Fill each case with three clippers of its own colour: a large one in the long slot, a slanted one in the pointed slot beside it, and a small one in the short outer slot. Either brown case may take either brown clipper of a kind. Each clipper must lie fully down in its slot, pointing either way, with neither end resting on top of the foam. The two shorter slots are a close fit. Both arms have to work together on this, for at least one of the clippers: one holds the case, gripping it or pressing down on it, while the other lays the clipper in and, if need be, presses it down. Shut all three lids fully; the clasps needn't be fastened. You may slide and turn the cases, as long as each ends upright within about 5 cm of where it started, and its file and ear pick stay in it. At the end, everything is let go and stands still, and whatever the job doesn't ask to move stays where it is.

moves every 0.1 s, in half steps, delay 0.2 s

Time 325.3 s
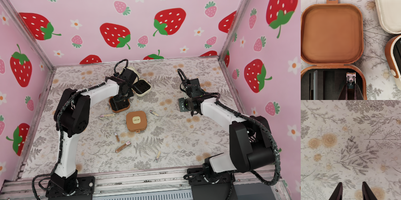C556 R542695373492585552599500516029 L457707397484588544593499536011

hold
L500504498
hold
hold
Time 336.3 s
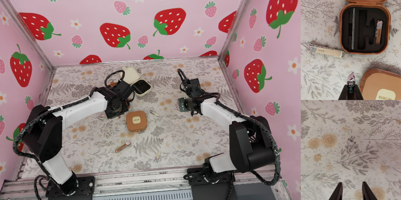C556 R542695373492585552599500516029 L455695366487593535592498540011

L500534642516504507500
L498544604512504507500
L500544576512504505500
L503526548512506503500
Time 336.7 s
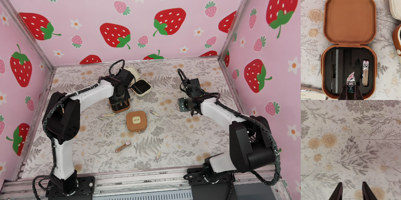C556 R542695373492585552599500516029 L454702388484591539592500538011

L506506538512504501500
L504492532512502499500
L503490526512502499500
L501490524510502501500
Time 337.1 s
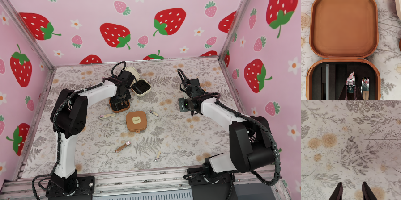C556 R542695373492585552599500516029 L454708392483590540593502537011

L499492522508502500500
L497492518508500500500
L497492518508500500500
L499494516506500500500
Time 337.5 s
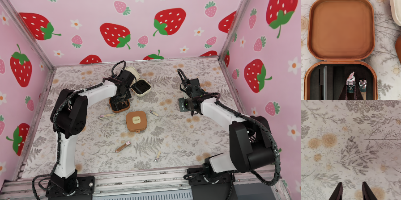C556 R542695373492585552599500516029 L455708393483590541593501536011

L499496510
L500498506
L502498504
hold
